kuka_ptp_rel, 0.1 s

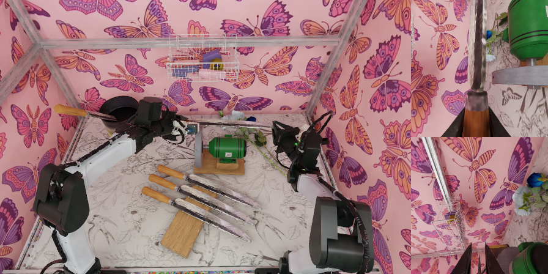R joints -9 84 43 36 -25 90, 449 -302 248, 96 28 -9, -10 1 -99, 16. L joints -26 107 88 -11 16 76, 477 20 239, 62 -61 -49, -60 3 -80, 25. Camera -119 -51 882, 63 0 -77, -1 -100 -1

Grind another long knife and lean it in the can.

R: PTP_REL {A1 -0.19, A2 -0.36, A3 -0.25, A4 -0.05, A5 -0.18, A6 -0.02}
R: GRIP(56.7)
L: GRIP(0.0)
